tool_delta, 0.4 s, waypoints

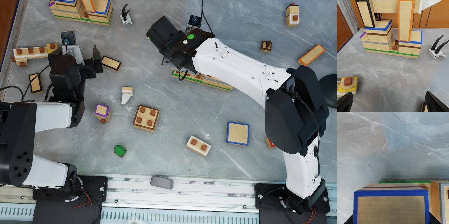R 55 717 408, 11 87 48, 96 3 -28, 65. L -259 706 429, -12 35 93, 99 10 10, 95. Camera 792, 1 95 32, 100 -1 0

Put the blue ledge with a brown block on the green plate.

R492505514497497500459
